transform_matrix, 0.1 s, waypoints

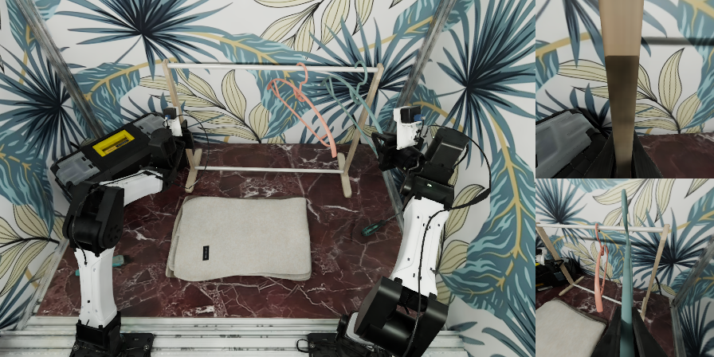R 402 -371 386, 92 36 -17, 37 -93 -1, 10. L 627 190 232, 100 -5 -1, -5 -100 0, 12. Camera -144 -86 884, 63 -1 -77, 0 -100 1
right matrix: 0.165 0.366 0.916 0.402 0.057 -0.930 0.362 -0.371 0.985 -0.008 -0.175 0.386; gripper: 0.010
left matrix: 0.015 -0.048 0.999 0.627 -0.002 -0.999 -0.048 0.190 1.000 -0.001 -0.015 0.232; gripper: 0.012

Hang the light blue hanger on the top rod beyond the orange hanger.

right matrix: 0.175 0.369 0.913 0.402 0.056 -0.929 0.365 -0.371 0.983 -0.013 -0.184 0.387; gripper: 0.000
left matrix: 0.015 -0.054 0.998 0.626 0.023 -0.998 -0.054 0.187 1.000 0.024 -0.014 0.232; gripper: 0.000
